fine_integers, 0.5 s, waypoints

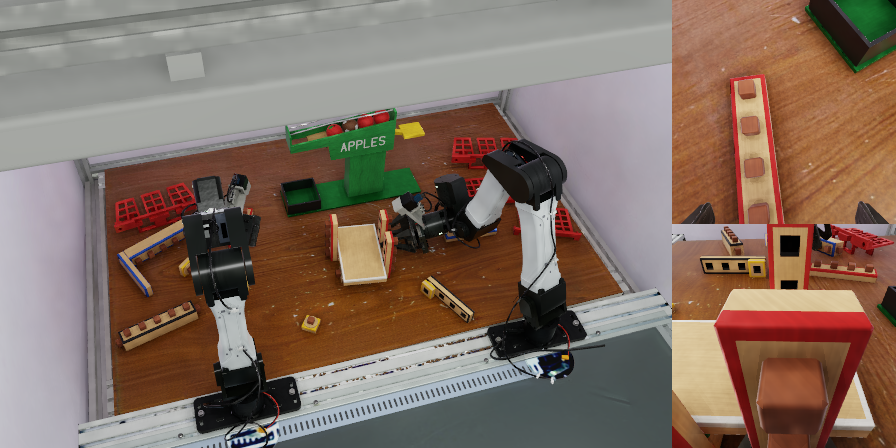R 303 -70 48, 13 95 -27, 99 -14 0, 31. L 400 243 73, 59 -35 -72, -51 -86 1, 71. Camera -598 311 1164, 65 -19 -74, -27 -96 1
30346,-6956,4780,-15223,-13249,-11526,3102,40033,24343,7324,26481,-7149,10559,7074

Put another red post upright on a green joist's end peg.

30508,-7120,4750,-15294,-13232,-11575,0,41994,25287,5665,27160,-5944,11105,7180
